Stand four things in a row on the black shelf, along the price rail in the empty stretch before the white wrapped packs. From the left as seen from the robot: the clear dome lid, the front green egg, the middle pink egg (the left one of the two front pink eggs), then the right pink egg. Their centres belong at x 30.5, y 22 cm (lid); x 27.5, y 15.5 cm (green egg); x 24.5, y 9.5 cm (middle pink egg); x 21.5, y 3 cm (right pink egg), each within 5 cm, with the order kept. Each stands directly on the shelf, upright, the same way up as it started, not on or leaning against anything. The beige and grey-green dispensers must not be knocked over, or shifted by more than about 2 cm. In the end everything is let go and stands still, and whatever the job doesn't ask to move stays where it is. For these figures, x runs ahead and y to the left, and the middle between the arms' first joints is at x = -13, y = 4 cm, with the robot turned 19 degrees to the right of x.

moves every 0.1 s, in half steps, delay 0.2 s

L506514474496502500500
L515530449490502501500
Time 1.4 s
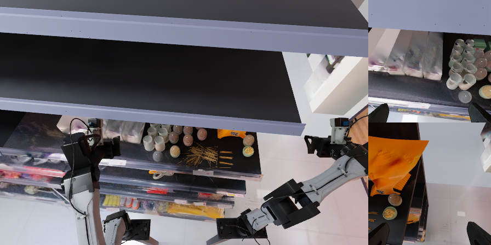C556 R630668339498560580600504500092 L431669340498554584600498504092

L515528449492504501500
L522530460494504503494
L529546464491506505494
L536568461484506503500
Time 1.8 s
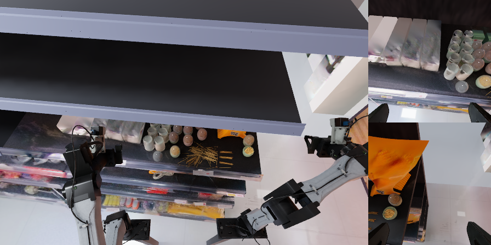C556 R630668339498560580600504500092 L433673333498558581600497504091

L521546472488500503500
L521544488492498501500
L528554499492496501500
L536570501488496501500
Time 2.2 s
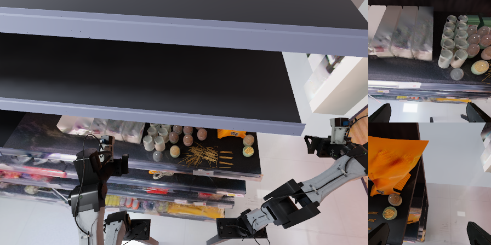C556 R630668339498560580600504500092 L439682327502563577600499498087

L518546502492492501500
L515542511494488501494
L522546520496490502494
L534564523492492501500
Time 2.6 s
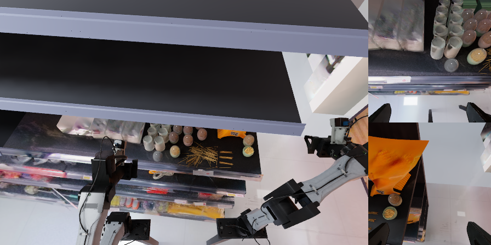C556 R630668339498560580600504500092 L446692327505568573600499494086

L518552518490490501500
L518552522490490501500
L523550532494492499500
L535566535492494501500
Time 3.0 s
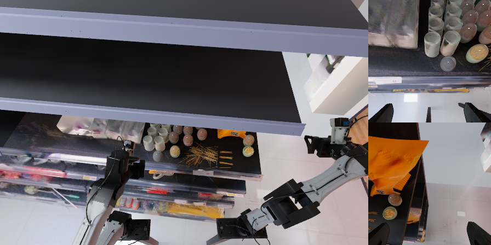C556 R630668339498560580600504500092 L452700330504571570600500494082

L522554522490494501500
L522550520490494501495
L528548529494494501495
L535552531494496501500
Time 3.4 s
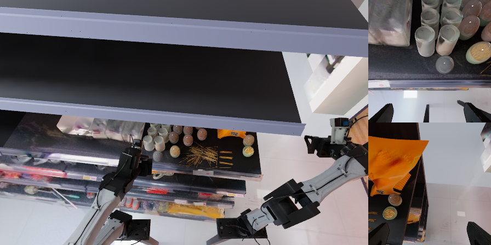C556 R630668339498560580600504500092 L457709334504574567600500494082

L524554522490496503500
L518544518492496501500
L517530518
L517528516496496500500
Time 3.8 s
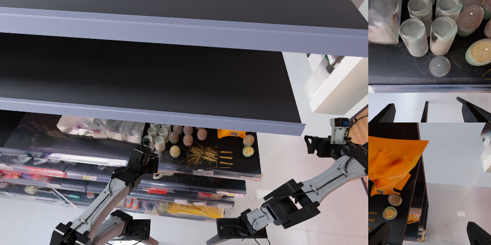C556 R630668339498560580600504500092 L463718339503578563600501494078

L513528511496496502500
L511522511
L509516511
L505516510498496502500
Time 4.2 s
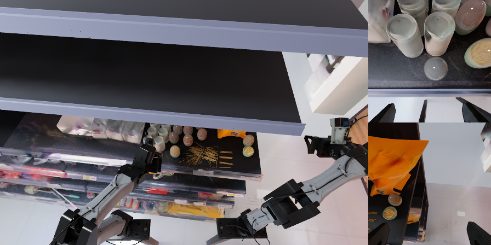C556 R630668339498560580600504500092 L466722341504579561600500494078

L505518509
L507516511
L507510511500498500500
L503506506
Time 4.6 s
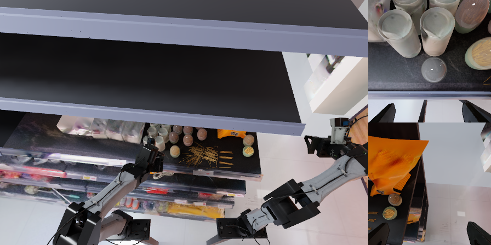C556 R630668339498560580600504500092 L468725342503580560600501494078

L501502506
L501498506
L501500506
L501500506
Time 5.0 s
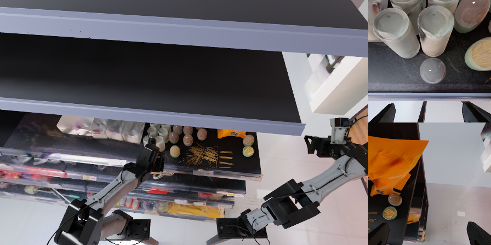C556 R630668339498560580600504500092 L468726343503580559600501494078

L501498506
L500496504
L502496504
L502496504
L502496504
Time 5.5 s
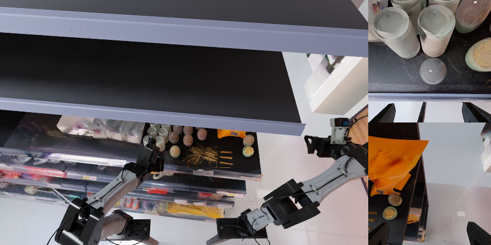C556 R630668339498560580600504500092 L468727343502581559600501495078

L502496502
L502496502
L502496502
L504514518
L509532533
L509552537
L507558535
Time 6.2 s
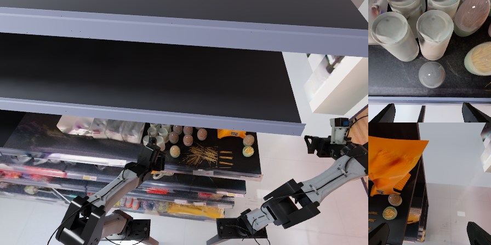C556 R630668339498560580600504500092 L469727344503580561600500495078

L501552530
L498546526
L498534522
L500528520
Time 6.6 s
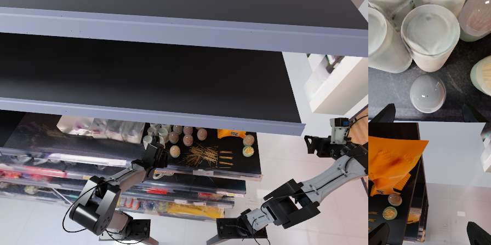C556 R630668339498560580600504500092 L471736352502579561600500496078

L503518516
L503512514498506500500
L503506510498506500500
L503504508
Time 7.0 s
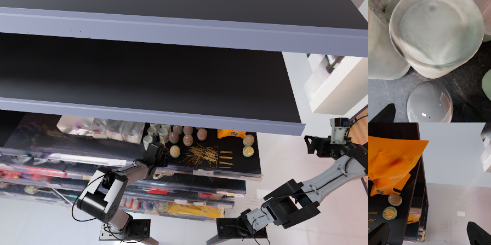C556 R630668339498560580600504500092 L471741354501580560600501497078

L501500506500506498495
L501500506500506498495
L502500504498504498492
L500502502498504500492
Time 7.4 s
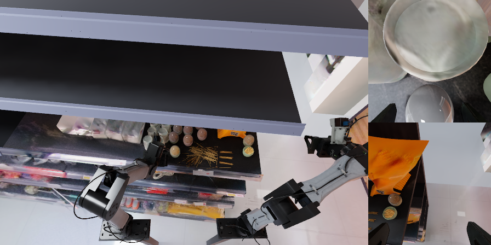C556 R630668339498560580600504500092 L471742355501580560600501497074

L502502502498504500492
L502502500498504500492
L502500500498502500492
L500500500500500500492
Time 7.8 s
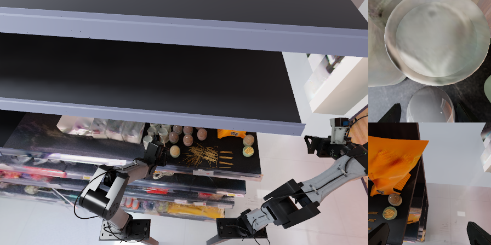C556 R630668339498560580600504500092 L471742356501580560600501496065

L498500498500500500492
L498502498500500500492
L498502498500500500492
L498502498500500500492
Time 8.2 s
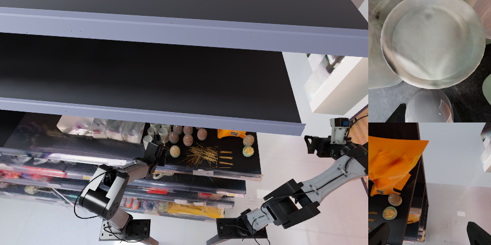C556 R630668339498560580600504500092 L471741356502580560600501495052

L498502498500500500495
L498502498500500500495
L497492494500500500506
L497482488
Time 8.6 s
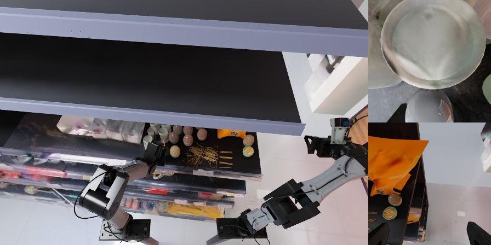C556 R630668339498560580600504500092 L471741356502580560600501495051

L496460480
L496438474
L503444486506500497500
L510460499508500497500
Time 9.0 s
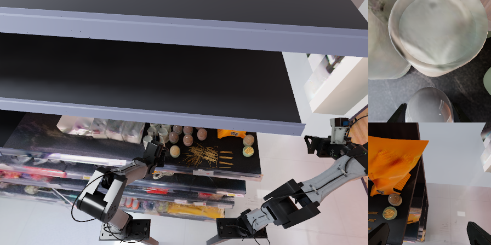C556 R630668339498560580600504500092 L470741354501582558600502494051

L510480503
L508484503
L508482503
L508482503
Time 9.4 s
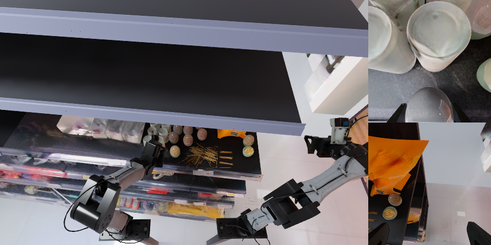C556 R630668339498560580600504500092 L469736352502581558600502494051

L508482505
L503484506504498496500
L502490504
L498496502
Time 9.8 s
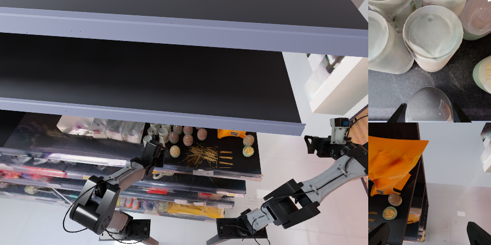C556 R630668339498560580600504500092 L470735352503581559600501494051

hold
hold
hold
L469502507
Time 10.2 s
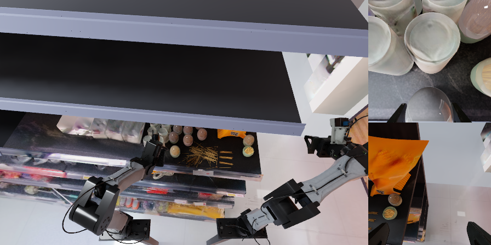C556 R630668339498560580600504500092 L471734352503580560600501494051

L441502513500498500500
L443504511
L441508507
L438514502496510502500
L423518503496508502500
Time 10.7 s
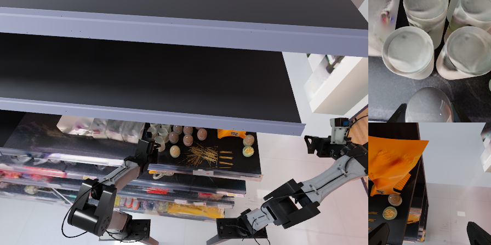C556 R630668339498560580600504500092 L463732355499579561600501500051

L452518498496512502500
L454520494496514500500
L446522495496514500500
L428522498496510500500
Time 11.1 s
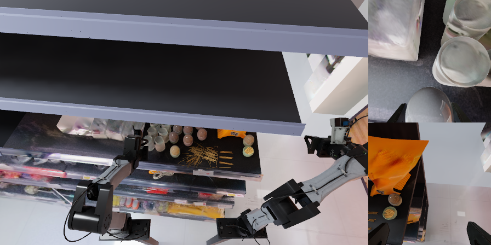C556 R630668339498560580600504500092 L450732358498579561600501502051

L454522494496512500500
L456524494496514500500
L450526496494514497500
L440526497494510497500
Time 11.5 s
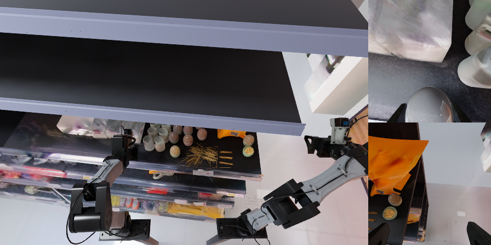C556 R630668339498560580600504500092 L438731358497579561600501504051

L454520500496512498500
L472526503498514498500
L482534502498514498500
L488540501498512498500
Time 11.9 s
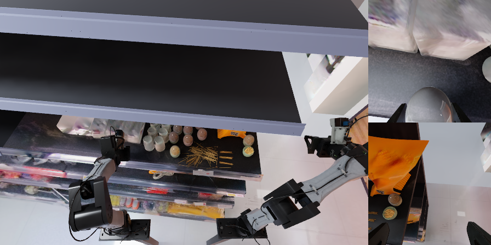C556 R630668339498560580600504500092 L428733358496580560600501505051

L492538497496510498500
L495538493496510498500
L497538492494508495500
L497538492494508495500
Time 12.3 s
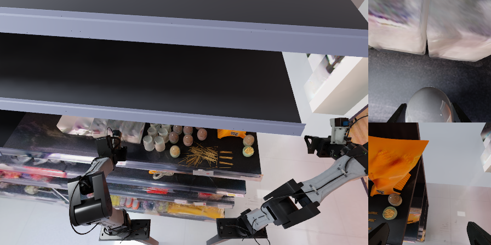C556 R630668339498560580600504500092 L424736359497579561600502503051

L497538490494508495500
L497536492496508496500
L501532490496508496500
L505530488494508495500
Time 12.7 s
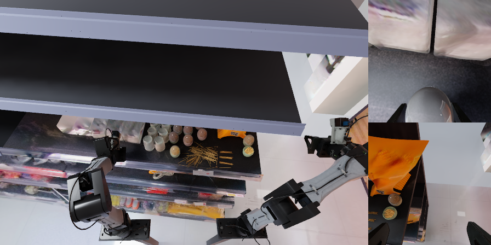C556 R630668339498560580600504500092 L422738360497579561600502503051

L509528489494508495500
L509528489496508496500
L507528489496506496500
L509528487494506495500
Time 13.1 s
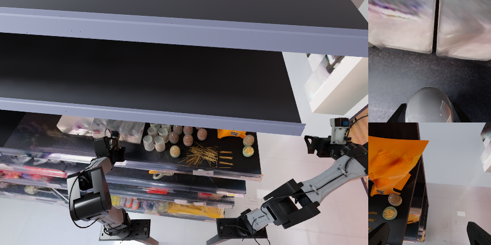C556 R630668339498560580600504500092 L421738360497579561600502502051

L510528483492506495500
L507518487496504498500
L505510490
L502506496
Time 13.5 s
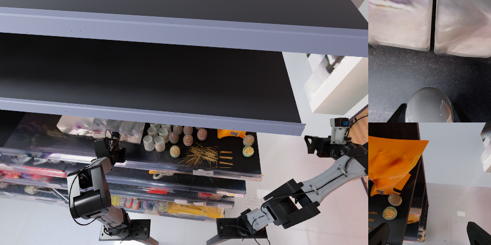C556 R630668339498560580600504500092 L422741359500580560600500500051

hold
hold
L500500498498500500518
L500500498498500500518
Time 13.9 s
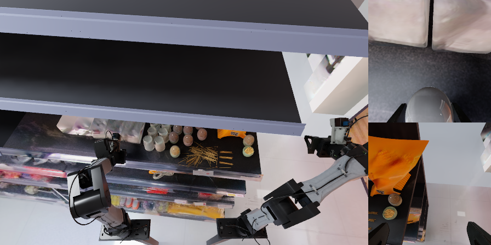C556 R630668339498560580600504500092 L422741359500580560600500499051

L500498498500500500510
hold
L498478482
L497458468
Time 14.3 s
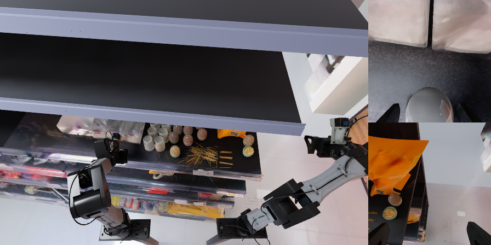C556 R630668339498560580600504500092 L422742359500580560600500499067

L516432457
L536410461514500503500
L563432473516500503500
L577460487514498501500
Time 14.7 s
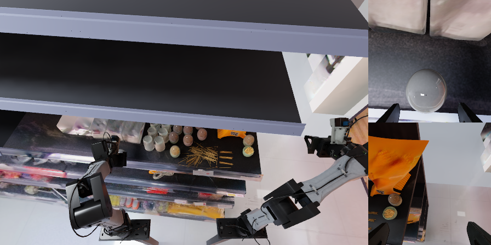C556 R630668339498560580600504500092 L424737352501582557600499500067

L581484489510492499500
L547488494506486501500
L542482498510482501500
L550480500512482501500
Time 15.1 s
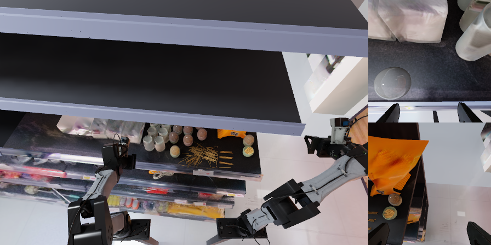C556 R630668339498560580600504500092 L438732348505578562600499493067

L567482496512484501500
L540482498510484499500
L536482499512480499500
L548480500514480501500
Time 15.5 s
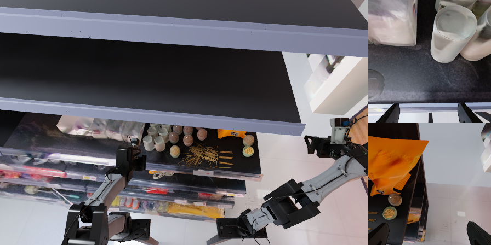C556 R630668339498560580600504500092 L450731347505576564600499493067

L566480498516484501500
L538480501514482499500
L534484501512478499506
L544488500512480501506
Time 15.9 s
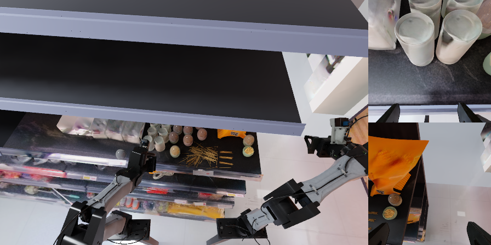C556 R630668339498560580600504500092 L461730346505573568600500493067

L564486500512482499500
L539480508514482499500
L545466516518480498500
L559458519520480496500
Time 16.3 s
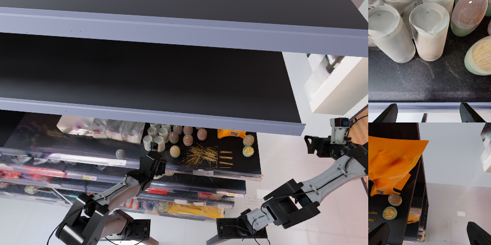C556 R630668339498560580600504500092 L471732343503573569600501494073

L569458518521482494500
L553460519521482494500
L541460518521482494500
L539462518519484494500
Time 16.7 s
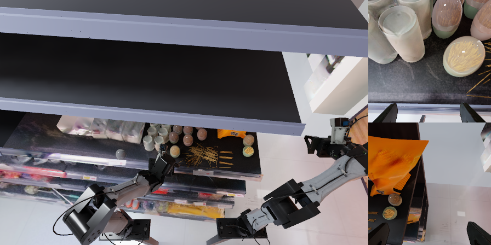C556 R630668339498560580600504500092 L481732343501570571600502496073

L537462517519486494500
L532462519517486493500
L528464519515488493500
L527464516515488493500
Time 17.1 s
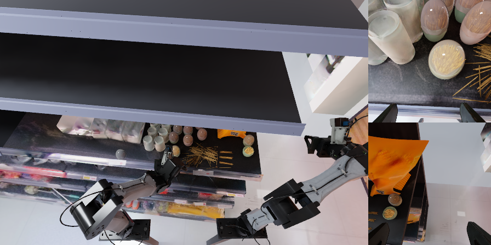C556 R630668339498560580600504500092 L487731342500568574600503498073

L523466514514490495500
L523468514512490495500
L523468514512490495500
L521468514512490495500
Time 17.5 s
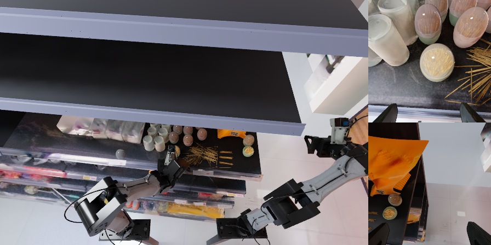C556 R630668339498560580600504500092 L490731343499566575600502499073

L513470513512492497500
L507470513510492497500
L507470513510492497500
L507470513510492497500
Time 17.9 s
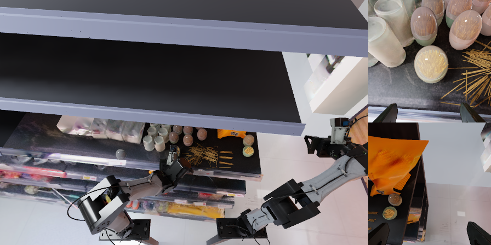C556 R630668339498560580600504500092 L492730343499565576600501500073

L507470513510492497500
L505476510508494497500
L501486506504496498500
L500494502
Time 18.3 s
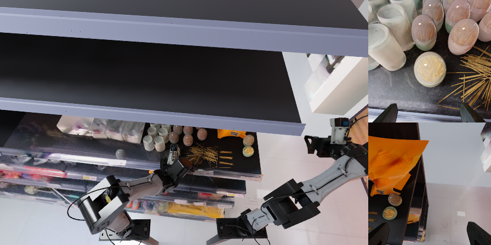C556 R630668339498560580600504500092 L493728344498563578600500502073

hold
hold
hold
L503512516
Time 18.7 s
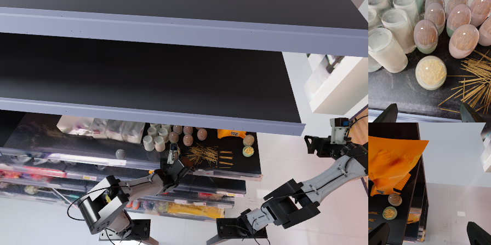C556 R630668339498560580600504500092 L493727345497562579600500503073

L503524534
L504538545
L498546550496502504500
L500544544496506504500
L502540540496508504500
